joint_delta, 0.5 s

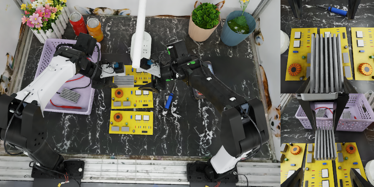R joints 22 104 74 -28 -50 -51, 338 -16 145, -1 83 -55, 100 1 -1, 76. L joints -17 104 80 -52 37 68, 334 91 130, 0 -63 -78, -100 -1 0, 44. Camera -2 -3 895, 35 -1 -94, 2 -100 2

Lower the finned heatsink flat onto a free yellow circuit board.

R526518497545503509501 L500500500500500500456
